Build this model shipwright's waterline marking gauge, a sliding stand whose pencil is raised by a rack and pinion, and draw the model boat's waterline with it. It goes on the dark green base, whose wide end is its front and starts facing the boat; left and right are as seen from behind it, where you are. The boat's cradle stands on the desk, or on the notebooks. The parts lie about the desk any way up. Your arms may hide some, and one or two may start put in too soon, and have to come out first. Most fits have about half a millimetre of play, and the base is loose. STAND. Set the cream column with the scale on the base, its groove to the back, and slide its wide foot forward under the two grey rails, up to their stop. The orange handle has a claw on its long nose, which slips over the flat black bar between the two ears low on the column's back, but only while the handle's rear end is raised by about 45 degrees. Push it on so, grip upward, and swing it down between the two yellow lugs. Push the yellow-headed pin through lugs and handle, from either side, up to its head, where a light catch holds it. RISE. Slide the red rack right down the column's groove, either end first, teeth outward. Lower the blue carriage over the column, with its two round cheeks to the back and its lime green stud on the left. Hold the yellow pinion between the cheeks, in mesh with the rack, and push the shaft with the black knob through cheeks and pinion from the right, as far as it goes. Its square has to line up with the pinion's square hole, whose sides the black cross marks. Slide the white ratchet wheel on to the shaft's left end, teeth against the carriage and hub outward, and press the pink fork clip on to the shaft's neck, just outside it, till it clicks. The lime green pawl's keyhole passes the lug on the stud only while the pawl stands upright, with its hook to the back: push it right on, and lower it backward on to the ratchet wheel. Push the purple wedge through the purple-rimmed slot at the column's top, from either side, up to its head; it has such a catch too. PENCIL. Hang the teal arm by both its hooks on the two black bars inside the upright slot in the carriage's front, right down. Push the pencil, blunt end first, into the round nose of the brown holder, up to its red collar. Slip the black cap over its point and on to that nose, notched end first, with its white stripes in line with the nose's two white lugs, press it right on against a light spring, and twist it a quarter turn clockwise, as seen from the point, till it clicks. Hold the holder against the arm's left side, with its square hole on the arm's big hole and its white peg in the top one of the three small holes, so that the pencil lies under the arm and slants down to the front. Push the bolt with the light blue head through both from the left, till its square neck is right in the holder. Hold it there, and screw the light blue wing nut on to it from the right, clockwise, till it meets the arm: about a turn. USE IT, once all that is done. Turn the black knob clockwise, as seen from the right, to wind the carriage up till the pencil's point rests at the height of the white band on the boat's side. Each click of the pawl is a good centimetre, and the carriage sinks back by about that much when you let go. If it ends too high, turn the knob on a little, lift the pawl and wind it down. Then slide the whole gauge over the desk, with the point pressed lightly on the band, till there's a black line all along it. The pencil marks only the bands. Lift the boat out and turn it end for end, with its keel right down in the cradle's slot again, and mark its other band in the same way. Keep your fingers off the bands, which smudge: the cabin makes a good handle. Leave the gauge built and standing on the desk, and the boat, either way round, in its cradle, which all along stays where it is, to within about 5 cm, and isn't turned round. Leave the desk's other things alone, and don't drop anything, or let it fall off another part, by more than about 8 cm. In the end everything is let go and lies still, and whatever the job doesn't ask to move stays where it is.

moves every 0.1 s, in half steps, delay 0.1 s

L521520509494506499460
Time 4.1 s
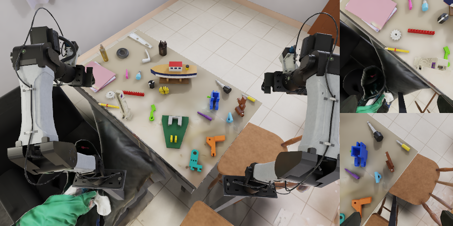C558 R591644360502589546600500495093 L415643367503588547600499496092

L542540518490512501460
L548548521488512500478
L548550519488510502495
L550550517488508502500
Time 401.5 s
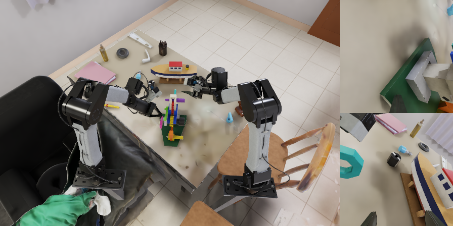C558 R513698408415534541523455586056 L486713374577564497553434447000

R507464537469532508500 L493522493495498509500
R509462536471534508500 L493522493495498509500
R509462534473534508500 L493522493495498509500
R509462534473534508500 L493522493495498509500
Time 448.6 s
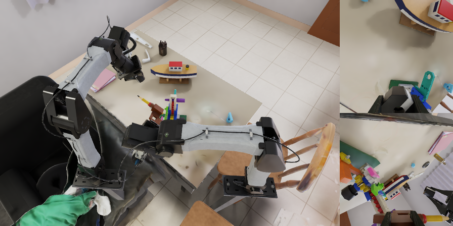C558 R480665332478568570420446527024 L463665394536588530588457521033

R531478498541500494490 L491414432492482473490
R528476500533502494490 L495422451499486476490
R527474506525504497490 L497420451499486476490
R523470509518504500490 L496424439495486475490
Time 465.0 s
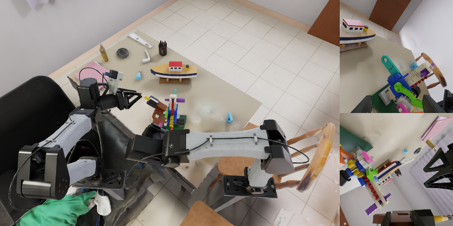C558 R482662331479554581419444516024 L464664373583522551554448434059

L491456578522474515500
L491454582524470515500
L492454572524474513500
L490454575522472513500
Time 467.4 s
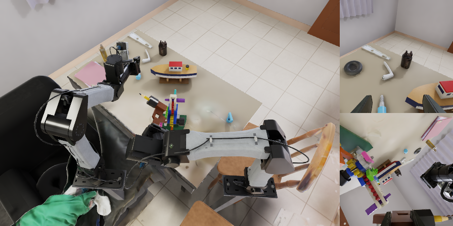C558 R482662331479554581419444516024 L453667424520522596598488482059

L501604504484492512500
L502600502484492512500
L500600498484492512500
L499600494486492512500
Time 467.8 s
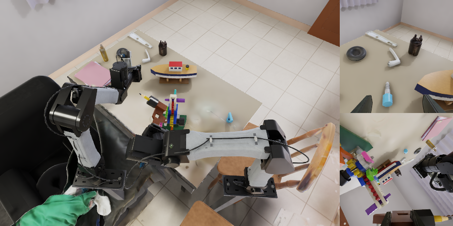C558 R482662331479554581419444516024 L452683425514530594599492488059

L497600492486492512500
L497596494486492512500
L497586494486494512500
L499570496488496511500
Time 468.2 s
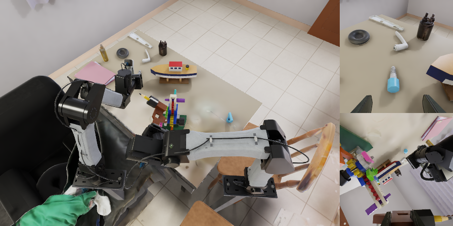C558 R482662331479554581419444516024 L451697424508537593600496493059

L501558496491496509500
L505540497495498505500
L506532503
L505528507497500504500
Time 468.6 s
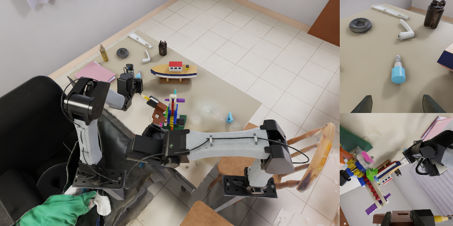C558 R482662331479554581419444516024 L450703424506539592600498495059

L505528509495500505500
L506522515
L505512521
L505508525
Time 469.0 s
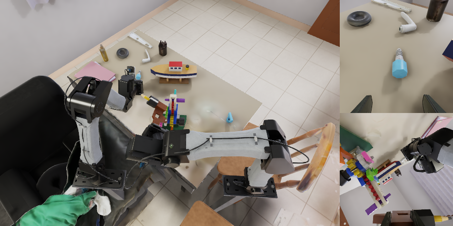C558 R482662331479554581419444516024 L450708424505543590600500495059

L505504525
L507500521
L507496519
L506492517
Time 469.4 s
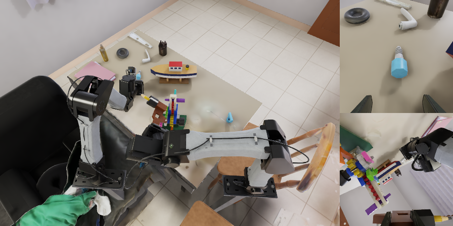C558 R482662331479554581419444516024 L450710425505543590600500495059

L506492517
L506492517
L506492515
L505494511
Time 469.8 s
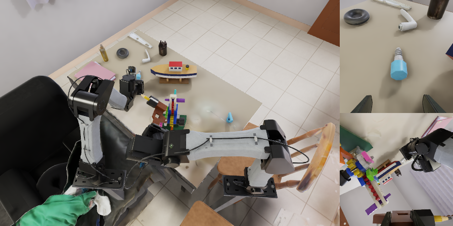C558 R482662331479554581419444516024 L450709426505542591600500494059

L503496506
L501500504
hold
hold
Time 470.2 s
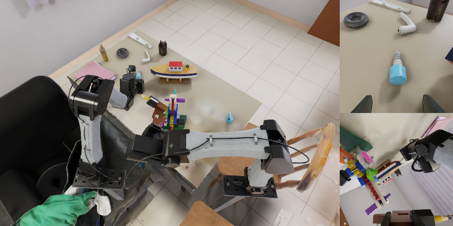C558 R483662331479554581419444516024 L451709427505542591600500494059

hold
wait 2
L502506516500500502500
L504512529
L503512525
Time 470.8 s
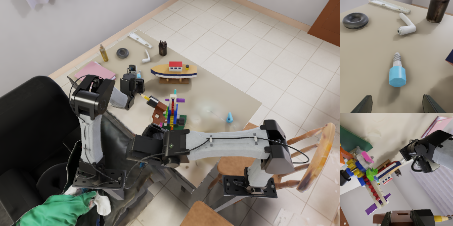C558 R483662331479554581419444516024 L451709430505540591600501494059

L499516520497500504500
L497516520
L495516520
L494516511
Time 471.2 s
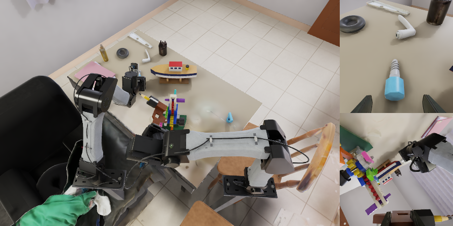C558 R483662331479554581419444516024 L452710434505540592600502494059

L495514509
L496514512
L496514514
L496516514
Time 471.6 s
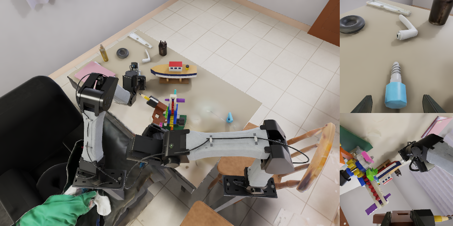C558 R483662331479554581419444516024 L452711436504540592600502494059

L497514510
L497512504
L498510500
L498508498
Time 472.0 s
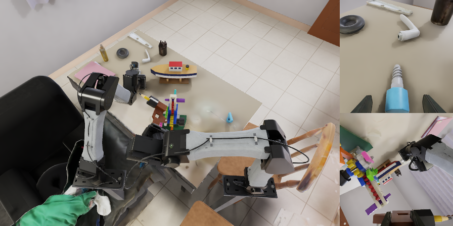C558 R483662331479554581419444516024 L452712438504540592600502495059

L498508498
L498508498
L498506498
L498504500
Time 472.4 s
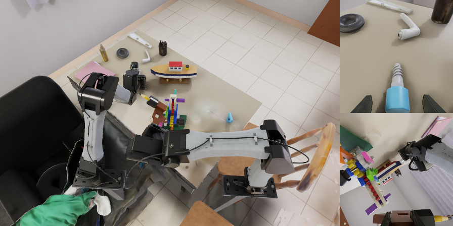C558 R483662331479554581419444516024 L451713438504541591600502495059

hold
L500502498498500500460
L502500498500500500460
L502498500500500500462
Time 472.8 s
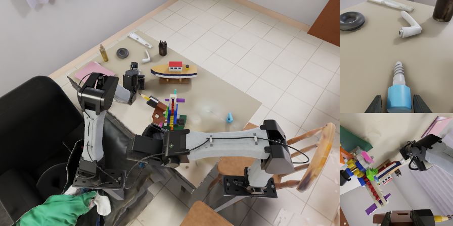C558 R483662331479554581419444516024 L451713437504542591600503495024

L502498500500500500476
L502498500500500500476
L502498500500500500476
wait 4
R505480509487504508490
R508460517475508517490
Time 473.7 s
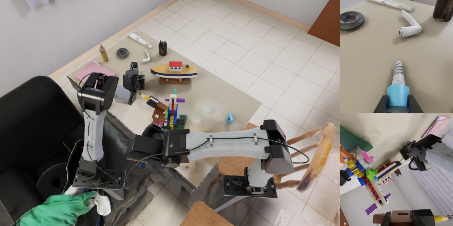C558 R483662331480555581418446517024 L451713438504542591600503495024

R507434521464512529490
R505416521460514541490
R510414514457514545490
R513418506458512543490
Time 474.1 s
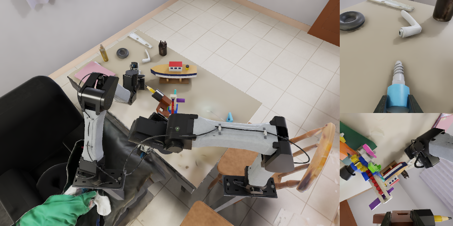C558 R487652336479566572425442532024 L451713438504542591600503495024

R512428504456512542490 L500470500
R508436503456512542490 L500442502502502500490
R488458512456512542490 L505420505508512503490
R471476522456512542490 L512402514517520506490
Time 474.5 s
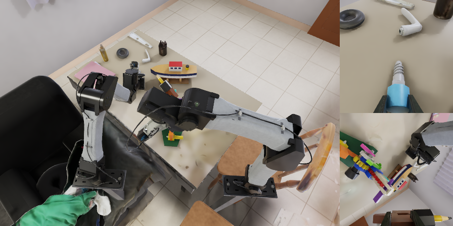C558 R490642339472574561440437549024 L451712437504545589600504494024

R455498536454510540490 L519394521525530510490
R441518546454508538490 L521396523528536514490
R432532555453506536490 L523400521532542517490
R432534557453504536490 L528400518536544519490
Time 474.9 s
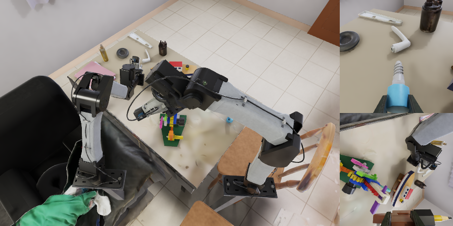C558 R486641348462578550457437565024 L454702440516538591597510479024

R447520535466500528490 L522416513528532514490
R452512538468498530490 L521414509528532514490
R451504548467500536490 L521408507532534515490
R457504547472500530490 L515412506531528512490
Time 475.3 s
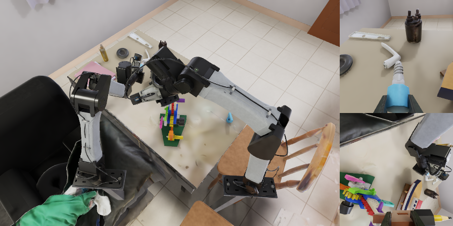C558 R481643357452578541468442575024 L456697442528530591591520465024

R463512551470500530490 L516408504532528515490
R462508555469498534490 L518406500536528515490
R465502552473498533490 L514410500533526513490
R474502557473498533490 L512412498532526515490
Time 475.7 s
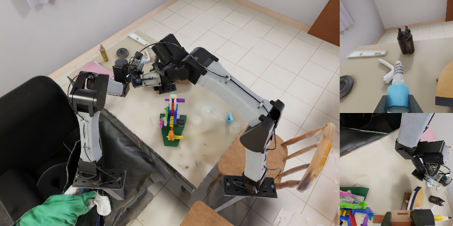C558 R480644369444575535479446582024 L458690443538522590585531456024

R473500561473496537490 L511408495536526517490
R478496558473496535490 L511412495534524515490
R488500561473496535490 L513414492536524515490
R489498563475494537490 L512414488536524515490
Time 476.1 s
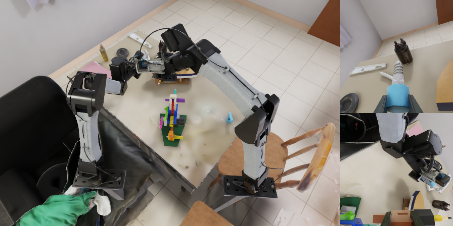C558 R480644380435569530488451587024 L460685443547515587577542452024

R492496559475492537490 L510420487534524515490
R500510559471494534490 L513432478534528519490
R502524557467494532490 L519442468537532523490
R497520536472492526490 L516450470530526518490
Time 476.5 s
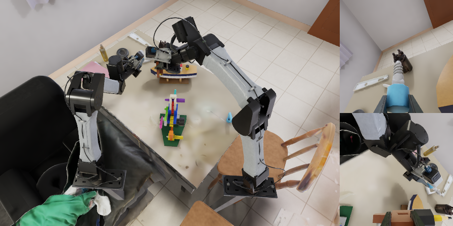C558 R483645392426562525497459591024 L461680441556509582566555449024

R493542521467494518490 L520468458526528518490
R491558507462496511490 L521484448526530520490
R490556503464498509490 L517492448522526519490
R495572503461502505490 L518506440520528519490
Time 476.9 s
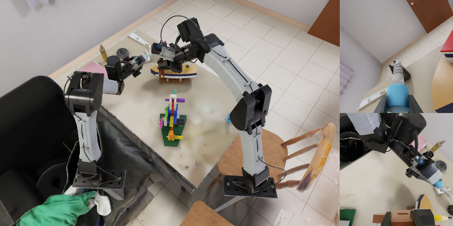C558 R484652395424562518499471596024 L465680437566506575554566447024

R502584502457504502490 L519506434522530519490
R500584498458502500490 L516504440520528517490
R503600496452504497490 L515506435522530517490
R505606495450506497490 L516506430526532518490
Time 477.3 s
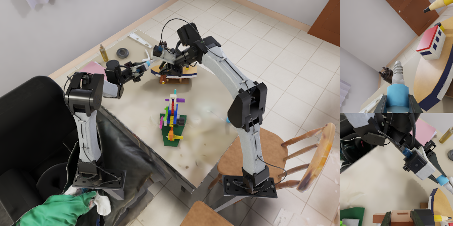C558 R486662395427567511502486599024 L468683430575506566541574447024

R503586494458506500490 L511506435520528515490
R507588491456506500490 L514510429524532515490
R512594488452508499490 L513510419528536516490
R506578489459506502490 L509506433522528513490
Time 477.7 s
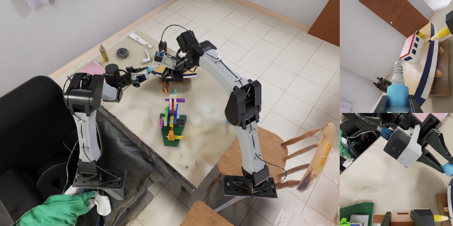C558 R488673395430571504507501600024 L470686421584505555527583451024

R510568489463504503490 L510512427522530513490
R512554488467504504490 L509510418529534512490
R514538488475502507490 L509512408531538512490
R514532490479500507490 L506512412529536510490
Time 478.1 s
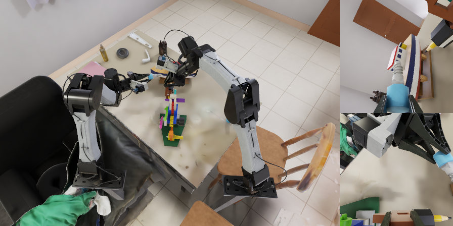C558 R491680394432573498510512599024 L472689412591505542515589458024

R510520489483500508490 L505508420525532508490
R501508492486498510490 L502502442518524504490
R497504492488498511490 L501502448514520504490
R493500491490498511490 L499502451514516504490
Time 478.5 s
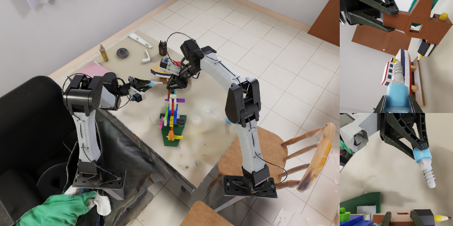C558 R493683394432574497512515598024 L473690404595504531507594466024

R493500491490498511490 L497502451512516502490
R493498493490498511490 L496498457512514502490
R493494495492498511490 L495498461508512501490
R493494495493498509490 L497502461508512501490
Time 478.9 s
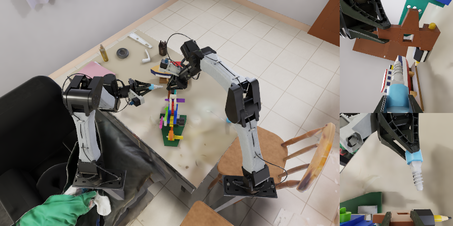C558 R493683393431573495511517598024 L473691400597504525504596471024

R494498497495498507490 L497500461508512501490
R496500497495498503490 L495500463508510501490
L494500469504508501490
R500504502 L495496475502506500490
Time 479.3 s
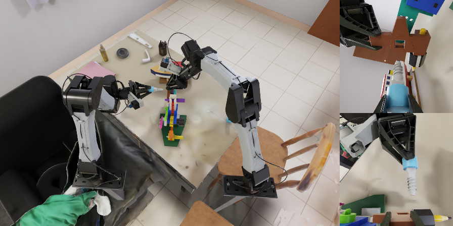C558 R492682392429570493509519598024 L473692397598504521502597474024

R499504504 L495496479
R499504506 L495496481
R499506504 L495494481
R500504502 L495496481
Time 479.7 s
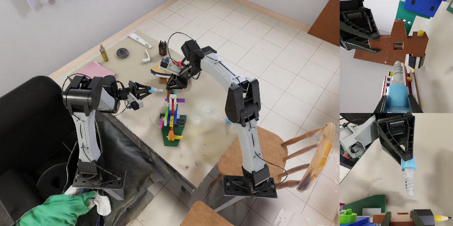C558 R492682393429570492509520598024 L473692396598504520502597475024

L496494487
L499492492
L499496496
hold
